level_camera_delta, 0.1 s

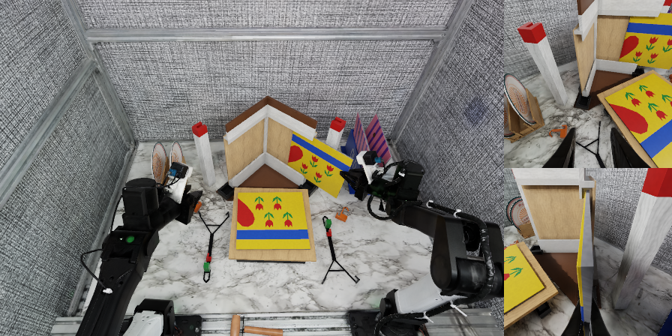R 293 682 558, -72 21 66, 68 0 74, 6. L -161 606 434, 42 42 80, 88 1 -47, 35. Camera 873, 0 76 65, 100 0 0

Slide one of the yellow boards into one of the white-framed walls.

R497484513506500501494 L500500500500500500499
